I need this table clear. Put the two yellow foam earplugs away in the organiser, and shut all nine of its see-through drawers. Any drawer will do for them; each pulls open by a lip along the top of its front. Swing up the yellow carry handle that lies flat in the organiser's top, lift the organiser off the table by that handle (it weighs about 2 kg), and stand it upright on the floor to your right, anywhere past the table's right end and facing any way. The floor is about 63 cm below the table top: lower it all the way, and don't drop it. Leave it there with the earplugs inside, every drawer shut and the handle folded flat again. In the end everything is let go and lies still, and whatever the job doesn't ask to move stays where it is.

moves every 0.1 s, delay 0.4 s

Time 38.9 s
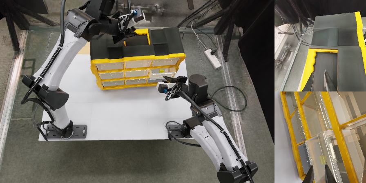C569 R541687339441545567522429567017 L505644370572561533524523406015

R503520508496506499500 L498491499504507497500
R503519506496505499500 L513499493501509498500
R503519506496505499500 L518505494499509499500
R504518507496506499500 L518509498498508499500
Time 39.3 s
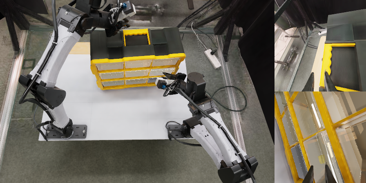C569 R541687344444542571526428564017 L497642379574555538525529408015

R505517506496506499500 L518507498498507499500
R505516506497506498500 L515499494499506498500
R505515508498506498500 L512492492501505498500
R505515511498507499500 L510488491501505497500
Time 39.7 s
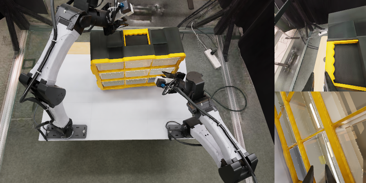C569 R540688346444542571528428564017 L497645380576555535521530407015

R505514512498507499500 L509488491501504497500
R505513511498507500500 L508489492501504497500
R505511511499508500500 L508490492501504498500
R506509512500508500500 L508490492501504498500
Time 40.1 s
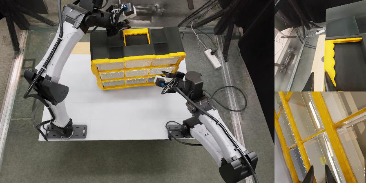C569 R540689347445542572529428563016 L499649381576557532519528406015

R506509509500507500500 L508490492501504498500
R505508506499506500500 L508490493501504497500
R505508504499505500500 L508490493501504497500
R505507504499505499500 L508491492501504497500
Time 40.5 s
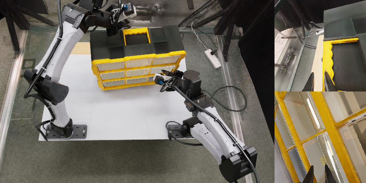C569 R539690350446542573531429563016 L499648381576557532519528406015

R505507503499504499500 L508491493501504497500
R505506503500504499500 L508491493501504498500
R505506504500504499500 L508491493501503498500
R505507504499504499500 L508491493501503497500
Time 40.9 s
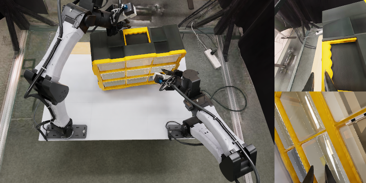C569 R540691351447541574532429562016 L499648381576557532519528406015

R505507503499504499500 L508491493501503497500
R505506503500504499500 L508491493501503498500
R504506503500504499500 L507492492500503498500
R505507503499504499500 L507491492501503498500
R505507503499504499500 L507491493501503498500
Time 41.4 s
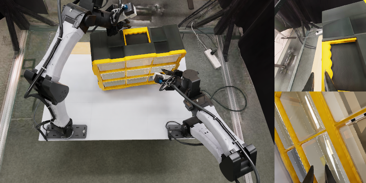C569 R540691351447541574532429562016 L499648381576557532518528406015

R505506503500504499500 L507491493500503498500
R506506495500504499500 L512499493498502499525
R508507488499504499500 L517507494497500499525
R510502475499504499500 L516506494497500499512
R510499466498503498500 L511505495496500500500
R510496464499503498500 L506500496
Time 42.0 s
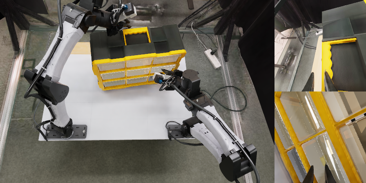C569 R540691351448541574532428562016 L500648381576557531518528406022

R513481481503504496500 L507502497
R515467497506504495500 L508501496
R516456506509503493500 L509502496498501499500
R512472506506502493500 L508503494
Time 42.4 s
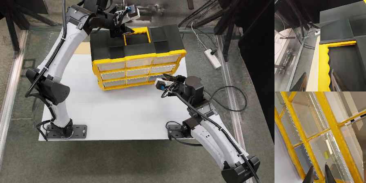C569 R541689341448542574531428562016 L503650380576558530518527405039

R510477508505500491500 L508504495497501499500
R510477509504499489500 L509507495497501500500
R511467511506498489500 L510509495497501500500
R506476507505497491500 L509507496497501500500
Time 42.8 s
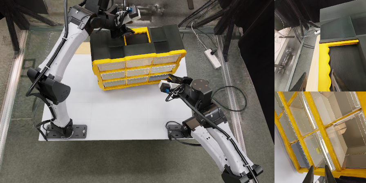C569 R545677338451538579530423556016 L503652381575558530518526405039

R506477506505496491500 L509507496497501500500
R508476507505497489500 L509507496497501500500
R511466510507497488500 L510509496497502500500
R507477507505497490500 L510509496497502500500
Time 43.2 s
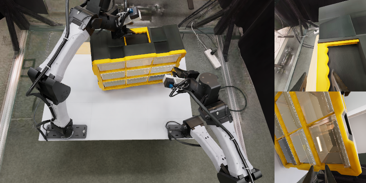C569 R549666341455536582524417550016 L504653381575559530518525405039

R507478507505496490500 L509509496496502500500
R509476507505497489500 L508509496496501500500
R511470509506497488500 L508509496496501500500
R508478507505497490500 L508509496496502500500
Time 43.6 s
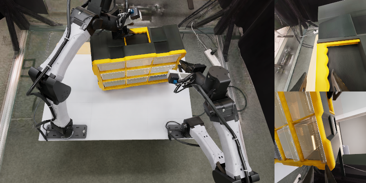C569 R553655344457533584516411544016 L504654381575559529517525405039

R507483506504497490500 L508509496496502500500
R506487505502497491500 L508509496497502500500
R506487505503498492500 L508509496497502500500
R505490505502498493500 L508509496496502500500
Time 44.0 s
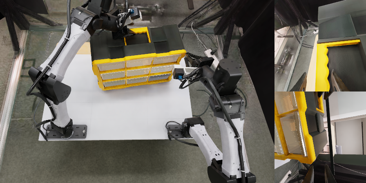C569 R556645346460531586507407537016 L504654381575559529517525405039

R505494504501499494500 L508509495496502500500
R505495505500499495500 L508509496496502500500
R504497504500499496500 L508509496496502500500
R504498504500499496500 L508509496496502500500
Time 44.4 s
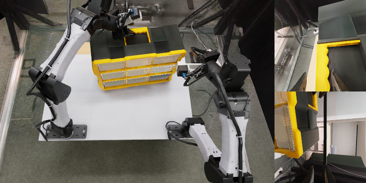C569 R559638347461529587499405532016 L505654381575559529517525405039

R503498504500499496500 L508509496496502500500
R503498504499499496500 L508509496496502500500
R503501504498500497500 L508508496497501500500
R502504504 L507508496497501500500
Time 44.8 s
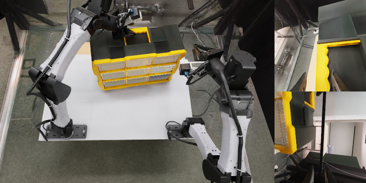C569 R560634347462528588495404529016 L505654381575559529517525405039

R502506503 L505508497
R502506503 L502507498
R502506503 L502507499
R502506503 L502507498
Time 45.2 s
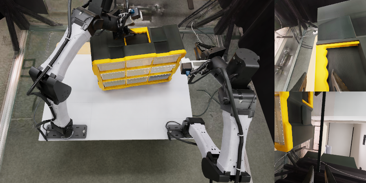C569 R561632347462528588492404527016 L506654380576559528517524404039

R502506504 L502507499
R502506504 L502507499
R501506503 L502507499
R501506503 L502507499
R501506503 L502507499
R502506503 L502507499
R502506503 L502507499
R501505503 L502507499
R501504503 L501507499
R501504503 L501507499
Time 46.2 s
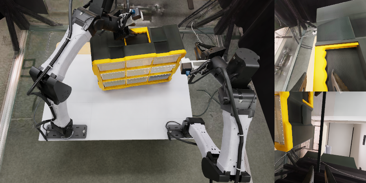C569 R561632348462528588492404527016 L506654380576559528517523404040

R502504503 L501507499
R502504502 L500507499
R501504502 L500507499
R501504502 L500507499
R501504502 L500507499
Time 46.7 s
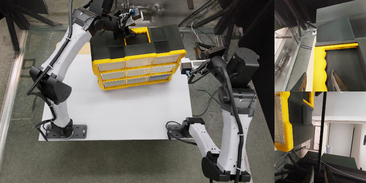C569 R561632348462529588492404528016 L506654380577558528517523404040

R502504502 L500507499
R502504502 L500507499
R501504502 L500507499
R501503502 L500507499
R501503502 L500507499499500502495
R502503502 L500507499499500502495
R502503502 L499507500499500502491
R501503502 L498506501500500502491
R501503502 L497505502500499502491
R501503502 L497505501500500502491
R502503502 L498505500499500502491
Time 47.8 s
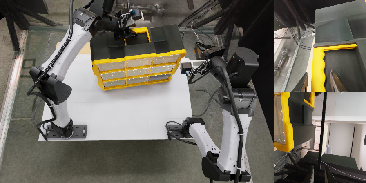C569 R561633348462529588491404528016 L507655379577558526516522404034

R502503502 L498504498499501502491
R501503501 L498504498499501502495
R501502501 L498503499499501501495
R501502501 L498503499499501501495
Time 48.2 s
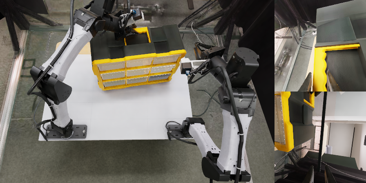C569 R561633348462529588491404528016 L507655380576558528517523404023

R501502501 L498503499499501501506
R501502501 L499496498506501502500
R502502501 L499489498512500503500
R502502501 L498487496518500505500
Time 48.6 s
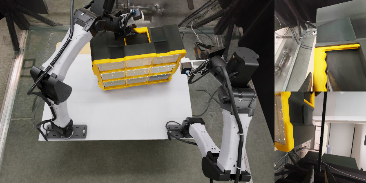C569 R561633348462529588491404528016 L507655380576558528517523404023

R501502501 L498484495522501506500
R501502501 L499483493525501507500
R501502501 L499483493525500507500
R502502501 L499484492526500507500
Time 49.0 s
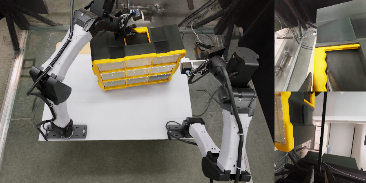C569 R561633348462529588491405528016 L507655380576558529517524405023

R502502501 L499484492525500507500
R501502501 L499485491524500507500
R501502501 L499486490523500507500
R501502501 L499487489524500507500
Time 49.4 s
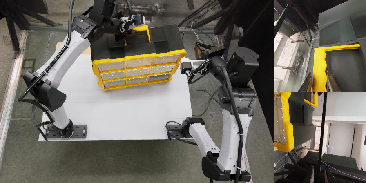C569 R561633348462530588491405529016 L507651380574552542516547413023

R501502501 L499487489524500507500
R501501501 L499489488523500507500
R501502501 L499490487522500507500
R501501501 L500491487522500507500
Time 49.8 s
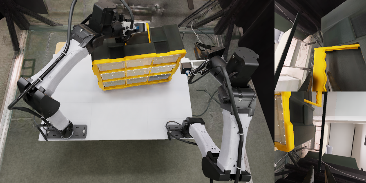C569 R561633348462530587491405529016 L507647378572544554514567427023

L500491487522500507500
L500492486522500507500
L500493486521500507500
L500494486521500507500
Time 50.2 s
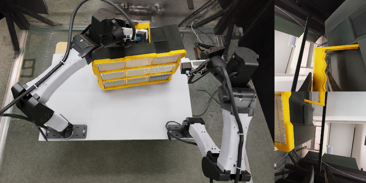C569 R561633348462530587491405529016 L508644376570533563510583445023

L500495485521500507500
L500496484521500507500
L501496484521500507500
L501497484514500506500
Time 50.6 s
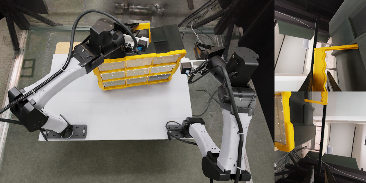C569 R561633348462530587491405529016 L508641373569520570507594466023

L500498485508500505500
L501498484504501503500
L501498483503501503500
L501497481502502502500
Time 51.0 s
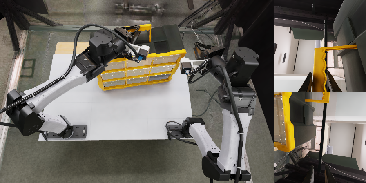C569 R561633348462530587491405529016 L509639369568507573503599488023

L501498480501503502500
L501498483500503502500
L500499487500503501500
L500497489500503501500
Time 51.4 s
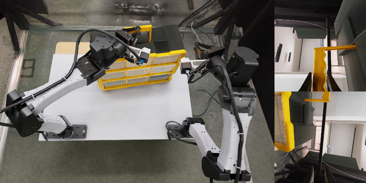C569 R561633348462530587491405529016 L509639368566504575501600493023

L500498489500504501500
L500498489500504501500
L500498489500504501500
L500498489500504501500
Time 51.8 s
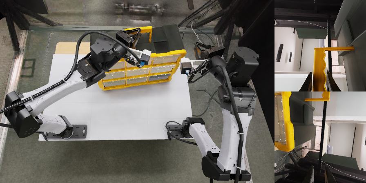C569 R561633348462530587491405529016 L510639366566504575501600494022

L500498489500504501500
L500498489500504501500
L500498489500504501500
L500498489500504501500
L500497490500503500500
L499498493500502500506
L499498498
L499498498
L499498498
L499498498
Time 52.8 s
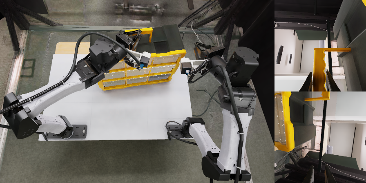C569 R561633348462530587491405529016 L510638364568504574499600495021

L499498498
L499498498
L499498498
L499498499
L499498499
L499498499
R500500500500500500540 L499498499500500499524
R500500500500500500540 L499498499500500499524
R500500500500500500522 L498496502501499498513
R500500500500500500505 L496489505502498497500
L496490505502498497500
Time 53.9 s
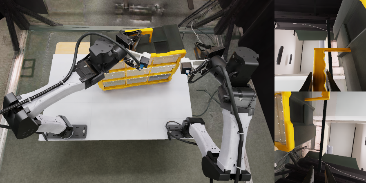C569 R561633348462530587491405529016 L510638363568504573499600495021

L496489506502497497500
L496489506502497497500
L496489506502497497500
L484484499501496497500
